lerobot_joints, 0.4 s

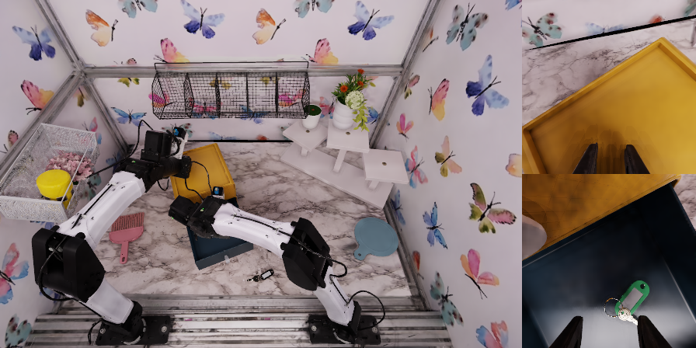R joints 65 122 110 -65 25 66, 271 74 136, 46 -1 -89, -10 -99 -4, 45. L joints -16 95 84 -33 0 0, 451 186 237, 70 -18 -69, -25 -97 -1, 21. Camera -117 -62 893, 62 0 -78, 0 -100 0
{"right_j1.pos": 64.6, "right_j2.pos": 122.1, "right_j3.pos": 109.6, "right_j4.pos": -65.0, "right_j5.pos": 25.2, "right_j6.pos": 66.0, "right_grip.pos": 52, "left_j1.pos": -16.4, "left_j2.pos": 94.6, "left_j3.pos": 83.5, "left_j4.pos": -32.6, "left_j5.pos": -0.4, "left_j6.pos": -0.3, "left_grip.pos": 24}

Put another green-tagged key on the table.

{"right_j1.pos": 65.9, "right_j2.pos": 125.6, "right_j3.pos": 112.1, "right_j4.pos": -69.0, "right_j5.pos": 26.5, "right_j6.pos": 70.6, "right_grip.pos": 53, "left_j1.pos": -16.2, "left_j2.pos": 95.5, "left_j3.pos": 82.1, "left_j4.pos": -36.0, "left_j5.pos": -0.1, "left_j6.pos": -0.2, "left_grip.pos": 23}
